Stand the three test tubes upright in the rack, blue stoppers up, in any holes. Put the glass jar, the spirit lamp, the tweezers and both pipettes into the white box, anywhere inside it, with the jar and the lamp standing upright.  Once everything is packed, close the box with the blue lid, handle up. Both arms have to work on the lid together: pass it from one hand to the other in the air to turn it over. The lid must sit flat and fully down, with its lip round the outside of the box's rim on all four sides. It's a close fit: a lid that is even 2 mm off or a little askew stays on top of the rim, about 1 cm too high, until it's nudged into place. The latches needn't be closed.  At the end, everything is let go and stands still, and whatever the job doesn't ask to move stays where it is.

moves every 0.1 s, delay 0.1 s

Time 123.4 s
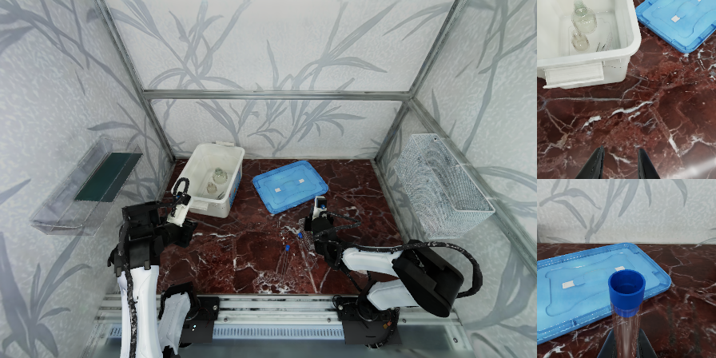C550 R547685368500524597600499500014 L439659335524571567594501466026

R500518500
R500517500
R500515500
R500514500
R500513500
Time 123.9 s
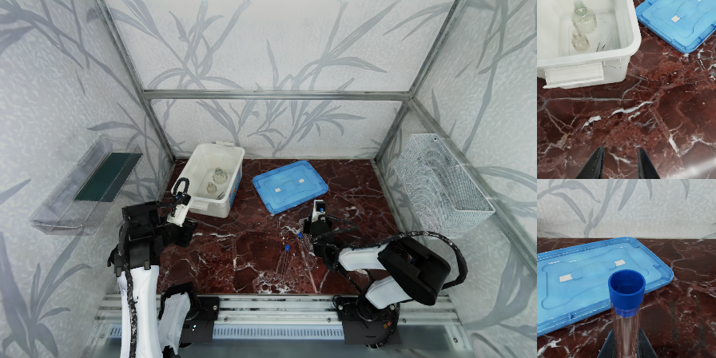C550 R547690368500524597600499500014 L439659335524571567594501466026

R501513500
R501513499
R501511499
R501508499
R501507499
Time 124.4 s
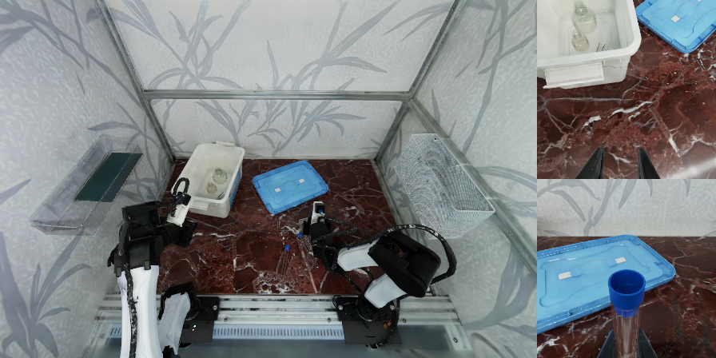C550 R547693368500523597600500500014 L439659335524571567594501466026

R501507499
R501507499
R502508499
R502508499
R502508499
R501508499
R501508499
R501508499
R501508499
R501508499
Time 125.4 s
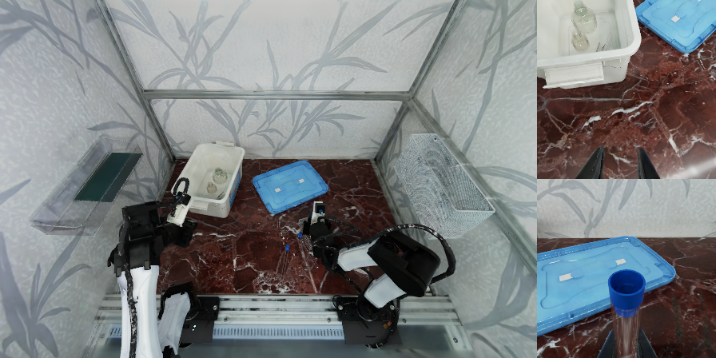C550 R547693369500522597600500500014 L439659335524571567594501466026

R501507499
R501504499
hold
hold
hold
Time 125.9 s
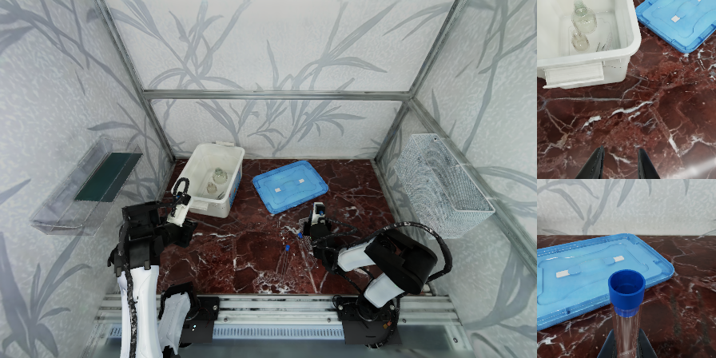C550 R547694368501523597600499500014 L439659335524571567594501466026

R498501500
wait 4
R499501500500500500516
R499501500500500500516
R500500500500500500509
hold
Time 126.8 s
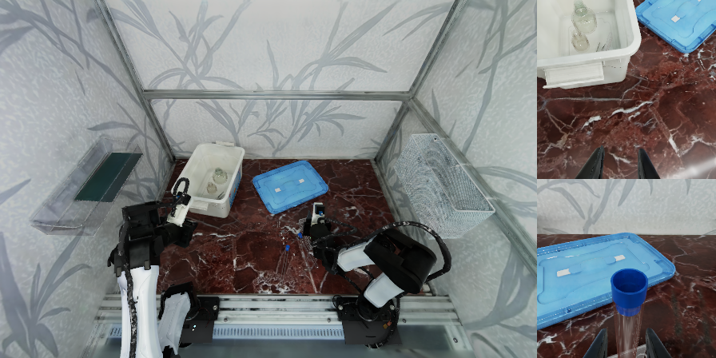C550 R547695368500523597600499500029 L439659335524571567594501466026

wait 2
R500493488
R500488477
R501486472497500500500
R502488472494501499500
R505498477487501496500
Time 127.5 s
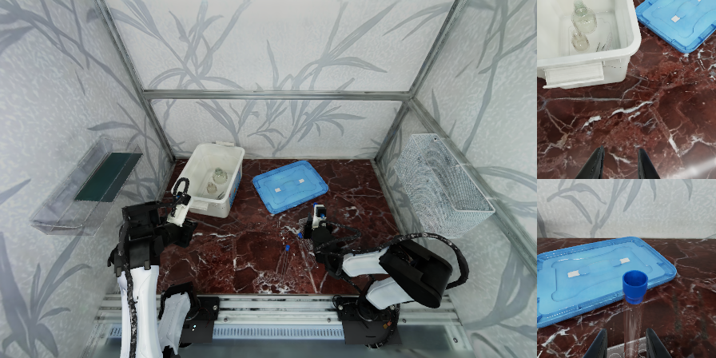C550 R546690363496522598600501503029 L439659335524571567594501466026

R505506479482501493500
R504510480478500491500
R502514479476498491500
R503519476473496490500
R503521474472495490500
